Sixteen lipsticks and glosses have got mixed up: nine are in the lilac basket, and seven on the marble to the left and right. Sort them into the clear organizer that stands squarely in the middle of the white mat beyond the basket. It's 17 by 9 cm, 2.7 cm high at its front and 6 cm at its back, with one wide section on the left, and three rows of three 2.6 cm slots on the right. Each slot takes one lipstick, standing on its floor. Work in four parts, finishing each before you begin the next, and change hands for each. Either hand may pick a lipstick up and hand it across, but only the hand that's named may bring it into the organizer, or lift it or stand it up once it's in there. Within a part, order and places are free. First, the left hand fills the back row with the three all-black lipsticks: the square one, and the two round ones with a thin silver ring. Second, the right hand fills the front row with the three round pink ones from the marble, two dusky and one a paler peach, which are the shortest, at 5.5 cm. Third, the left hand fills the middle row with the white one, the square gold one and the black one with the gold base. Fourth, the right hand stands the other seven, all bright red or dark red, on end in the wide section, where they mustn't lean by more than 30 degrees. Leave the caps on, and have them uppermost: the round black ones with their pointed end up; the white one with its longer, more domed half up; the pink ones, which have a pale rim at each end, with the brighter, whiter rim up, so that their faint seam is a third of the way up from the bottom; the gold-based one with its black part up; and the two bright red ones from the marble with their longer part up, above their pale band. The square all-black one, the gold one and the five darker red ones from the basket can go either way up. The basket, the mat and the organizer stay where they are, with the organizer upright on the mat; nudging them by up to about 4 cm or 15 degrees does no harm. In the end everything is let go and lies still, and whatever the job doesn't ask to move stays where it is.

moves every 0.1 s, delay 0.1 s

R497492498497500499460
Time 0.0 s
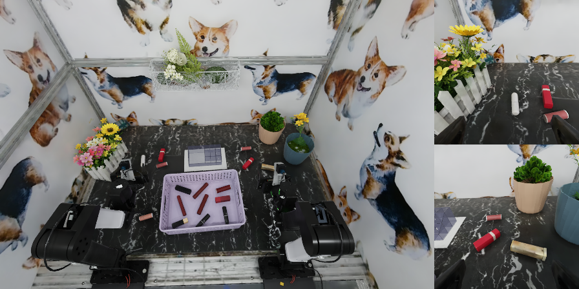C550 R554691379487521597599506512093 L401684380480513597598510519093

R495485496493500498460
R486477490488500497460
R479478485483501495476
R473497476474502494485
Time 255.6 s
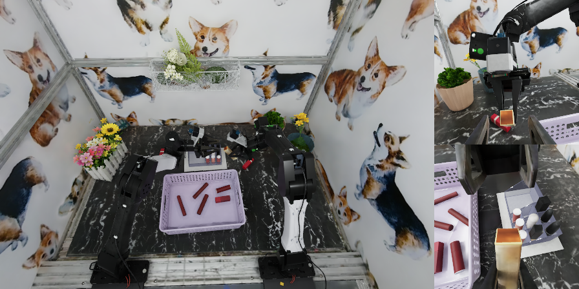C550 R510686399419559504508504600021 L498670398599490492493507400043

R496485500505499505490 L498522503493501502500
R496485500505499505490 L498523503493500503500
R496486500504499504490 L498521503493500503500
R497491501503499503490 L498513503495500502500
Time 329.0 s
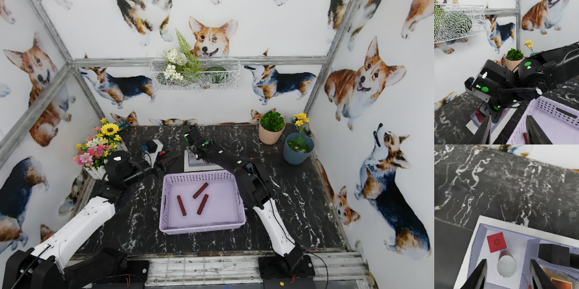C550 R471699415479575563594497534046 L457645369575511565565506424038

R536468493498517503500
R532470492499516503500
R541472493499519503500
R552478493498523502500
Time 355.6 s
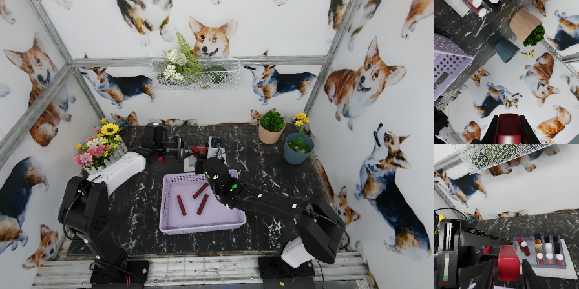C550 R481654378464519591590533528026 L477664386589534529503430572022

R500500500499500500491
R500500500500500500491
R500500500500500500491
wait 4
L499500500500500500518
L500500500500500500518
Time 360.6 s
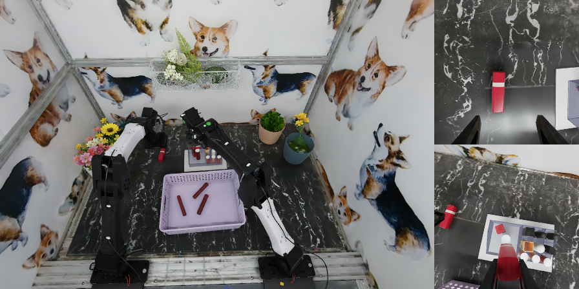C550 R473673410482580557596503527022 L424698417508594532600491500060

R508517494492499495490 L490524504498504509500
R507516494493499495490 L492524502497503508500
R506514494494499496490 L494523500496502506500
R505513492495499496490 L495523498496501505500
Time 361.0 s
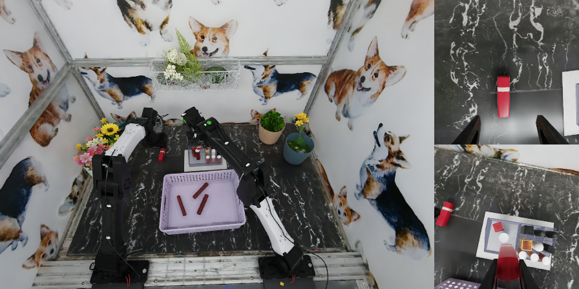C550 R474675410483582554596502527022 L422698419505594534600495497060

R504512492495500496490 L496522498495501505500
R504512493495500496490 L496522497495500505500
R504511493496500496490 L496520498496500505500
R503510494496500497490 L497516498496500504500
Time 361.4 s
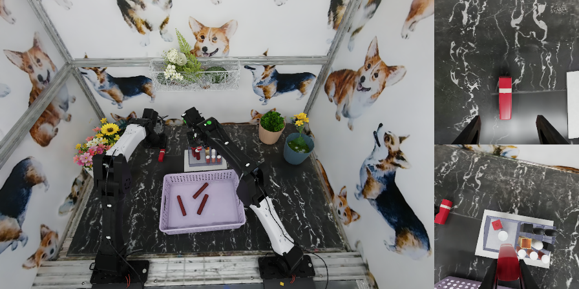C550 R475675409484583553596502527022 L422701419503594533600497497060

R503508496497500498490 L498509498498500502500
R502506497 L498503499
R501505499
R500505499
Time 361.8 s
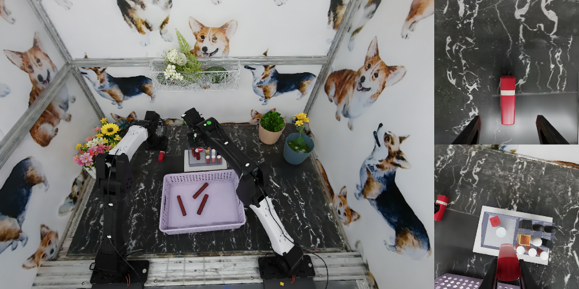C550 R476677408485585551596500527022 L421704418501595531600500497060

R500504500
R499502500
hold
R499498501
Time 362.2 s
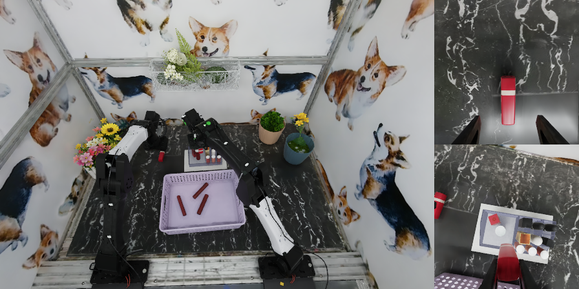C550 R476678408486586550596500527022 L421704418501595531600500497060

R499497501
R499496501
R499496501
R499496501
R500497501 L501498500
L501498500
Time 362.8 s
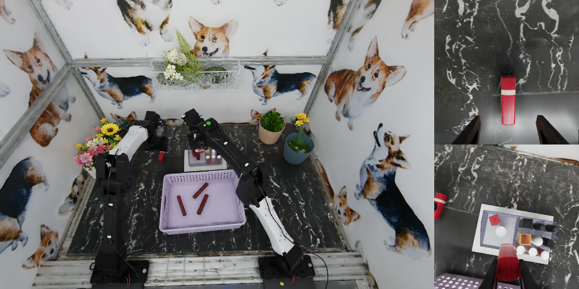C550 R476678408486585550596500527022 L421704418501595530600500497060

L501498500
L501497500
L500497501
L500496501
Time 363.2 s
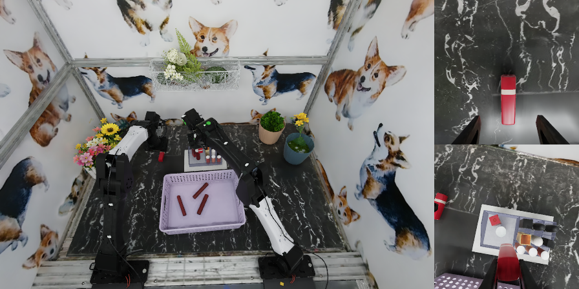C550 R476678408486585550596500527022 L421705418501595530600500497060

R500501500 L500496501
R500503500 L501496501
R500503500500500499490 L500497501
R500501500 L500497501
R499498501 L500497501
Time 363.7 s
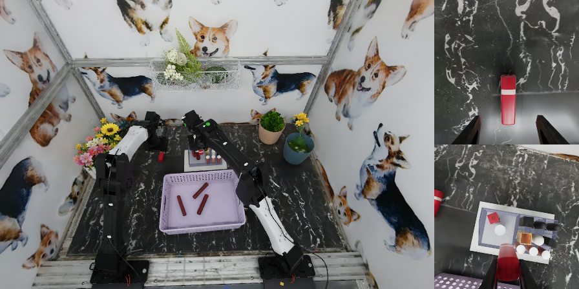C550 R476680408487586549596499527022 L421705418501595530600500497060

R500500502 L500497501
R500499502 L500497501
R500498502503500501490 L500497501
R500495502503500502490 L500497501
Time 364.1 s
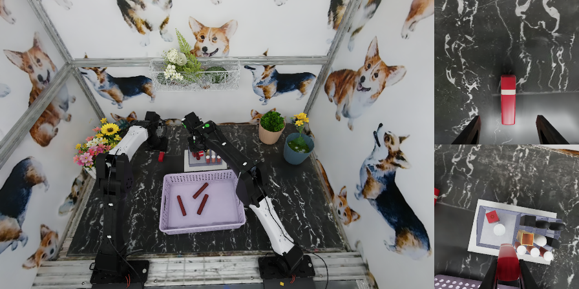C550 R476683408488587548596499527022 L421705418501595530600500497060

R500491502504500502490 L500498501
R499483504506500504490
R498481503506500504490
R498482503506500504490
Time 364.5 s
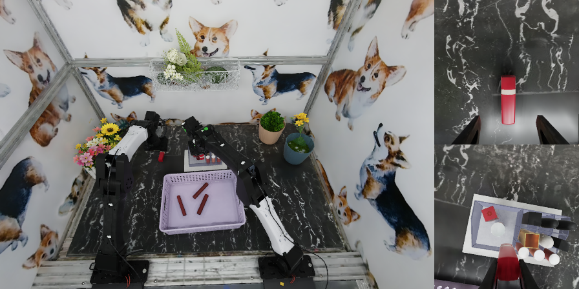C550 R476690407489588546596498527022 L421704418501595531600500497060

R498482503506500504490
R499482503505500503490
R499482503505500503490
R499483503505500503490
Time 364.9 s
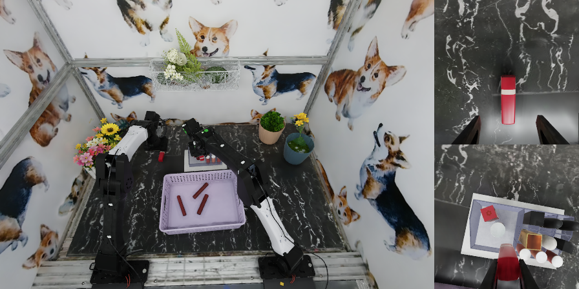C550 R476692407489588546596498527022 L421704418501595531600500497060

R499484502505500503490
R500485502505500503490
R499484503505500503490
R499482503506500503490
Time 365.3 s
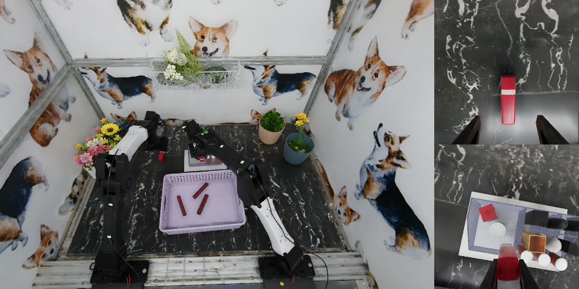C550 R476694407489588546596498527022 L421704418501595531600500497060

R498482503506500503490
R499484503505500503490
R500484504505500503490
R500486503505500503490
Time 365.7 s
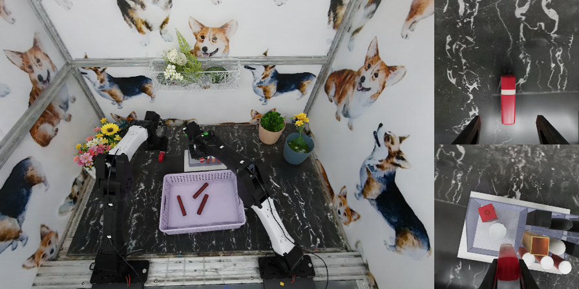C550 R476696407489588547596498527022 L421704418501595531600500497060

R499487502505500503490
R498484503505500503490
R498483503505500503490
R499484503505500503490
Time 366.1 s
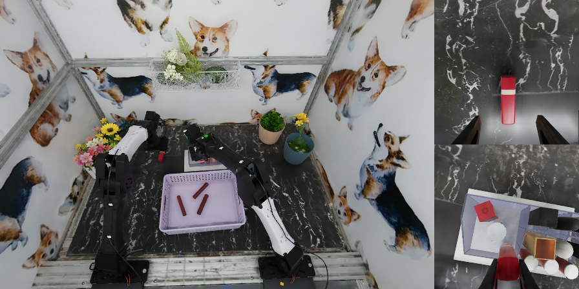C550 R476699407489588547596498527022 L421704418501595531600500497060

R500486503504500503490
R500486503504500503490
R499485503505500503490
R499486502505500503490
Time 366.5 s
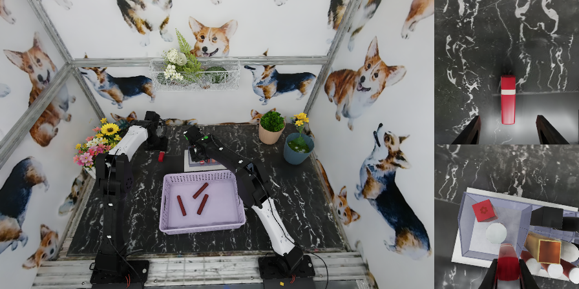C550 R476701407488588547596498527022 L421704418501595531600500497060

R500487502504500503490
R500489502504500502490
R500490502503500502490
R501493501503500501490
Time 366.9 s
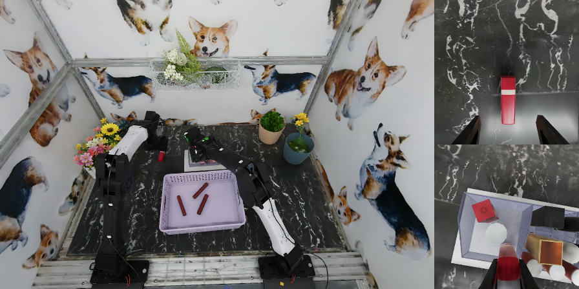C550 R476702407487587548596499527022 L421704418501595531600500497060

R502495500
R503497500
R503498500
R503499500
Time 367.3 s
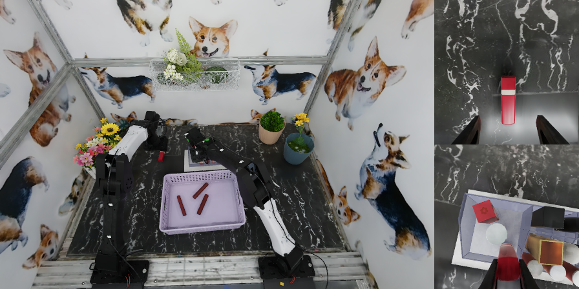C550 R476702407486586549596500527022 L421704418501595531600500497060

R503501500
R503500499
R503500499
R503501498
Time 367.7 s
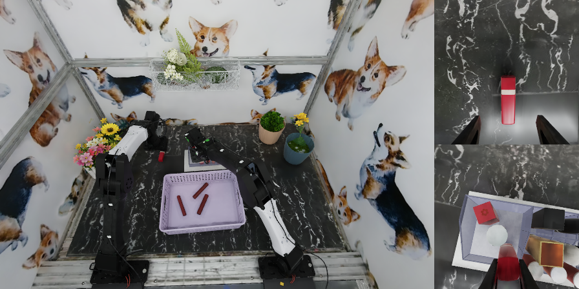C550 R476702408486585550596500527022 L421704418501595531600500497060

R504500498
R503500498
R503500498
R503500498
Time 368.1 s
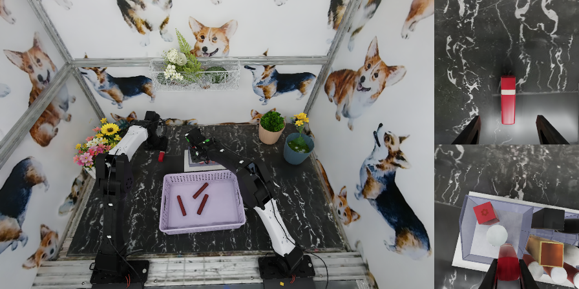C550 R476702408485585551596500527022 L421704418501595531600500497060

R503500498
R503500498
R503500498
R503500499
R503500498
R503500499
R503500499
R503500499
